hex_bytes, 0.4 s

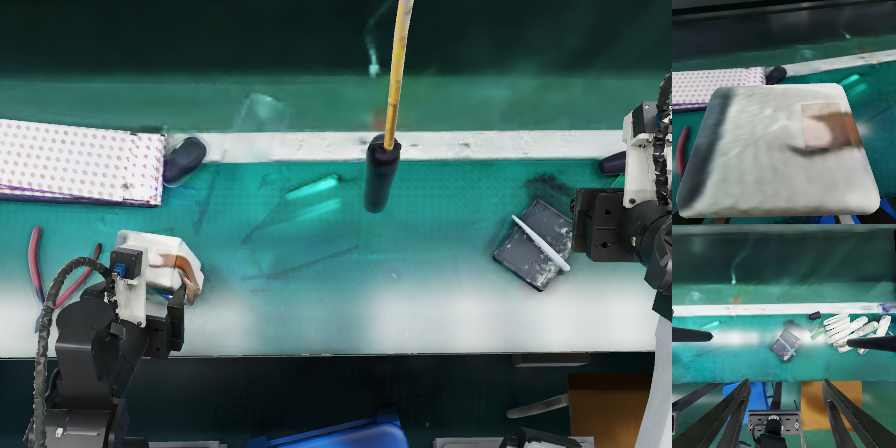R 285 744 217, 0 87 49, 100 0 -1, 74. L -238 952 171, 12 65 75, 99 1 -16, 79. Camera 1054, 0 97 26, 100 0 0

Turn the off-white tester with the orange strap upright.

8008008008008008009CD84E7FB7E680584680300B
